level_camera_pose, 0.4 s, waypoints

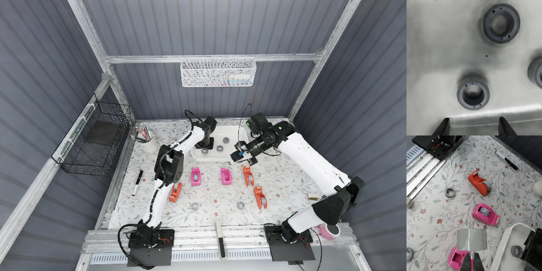R 108 602 347, -72 68 -15, -46 -30 84, 4. L -3 817 577, 3 97 25, 99 0 -13, 46. Camera 886, -1 77 63, 100 1 0
R527650337428568485454470584004 L499704394503597525599500487046

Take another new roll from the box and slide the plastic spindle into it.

R527650337428568485454470584000 L499707396503596527599500487046
